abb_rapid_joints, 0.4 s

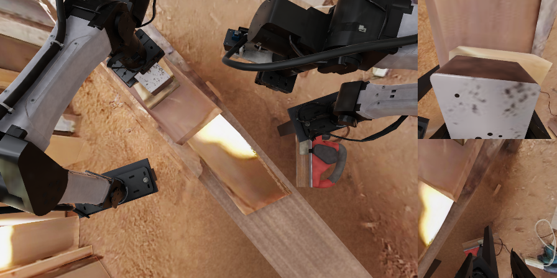R joints 54 63 56 -65 1 0, 136 -127 161, 20 26 -95, 80 -60 1, 41. L joints -38 101 77 -67 0 -63, 251 118 98, 1 1 -100, 43 -90 -1, 62. Camera 3 13 717, 6 2 -100, -33 -94 -4
T_ROB_R: MoveAbsJ [53.6,63.2,56.4,-64.8,0.7,0.2], vmax, fine, tool0;
T_ROB_R: g_MoveTo 41.3;
T_ROB_L: MoveAbsJ [-37.7,101.0,77.0,-66.6,-0.2,-63.3], vmax, fine, tool0;
T_ROB_L: g_MoveTo 61.6;

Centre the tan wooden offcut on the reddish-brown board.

T_ROB_R: MoveAbsJ [53.6,63.2,56.4,-64.8,0.7,0.4], vmax, fine, tool0;
T_ROB_R: g_MoveTo 40.3;
T_ROB_L: MoveAbsJ [-37.5,100.9,75.4,-66.4,0.6,-63.1], vmax, fine, tool0;
T_ROB_L: g_MoveTo 91.5;
